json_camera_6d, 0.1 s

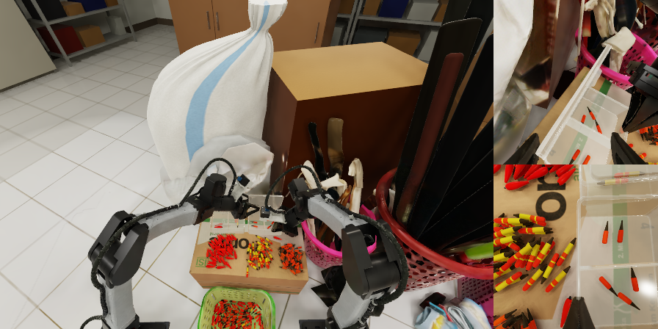R 104 244 817, -54 58 61, 4 -70 71, 1. L 22 150 831, 85 12 51, 42 43 -80, 64. Camera 800, -2 -70 -71
{"right": {"position": [0.104, 0.244, 0.817], "rotation": [-0.842, -0.409, -0.350, 0.045, -0.701, 0.712], "gripper": 0.001}, "left": {"position": [0.022, 0.150, 0.831], "rotation": [0.314, -0.896, -0.314, 0.424, 0.429, -0.798], "gripper": 0.064}}

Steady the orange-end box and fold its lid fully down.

{"right": {"position": [0.104, 0.244, 0.817], "rotation": [-0.843, -0.408, -0.349, 0.045, -0.701, 0.711], "gripper": 0.000}, "left": {"position": [0.025, 0.142, 0.807], "rotation": [0.323, -0.881, -0.346, 0.413, 0.461, -0.786], "gripper": 0.058}}
